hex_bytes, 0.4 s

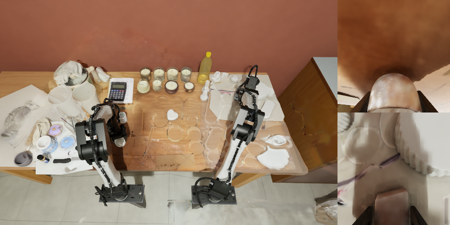R 453 922 658, 26 83 49, 88 0 -47, 48. L -273 920 372, 8 97 -24, 94 0 33, 56. Camera 948, -1 86 52, 100 1 0

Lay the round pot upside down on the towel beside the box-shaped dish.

8207EF7667FC8077FB5197A98796C571088A8BF8F0
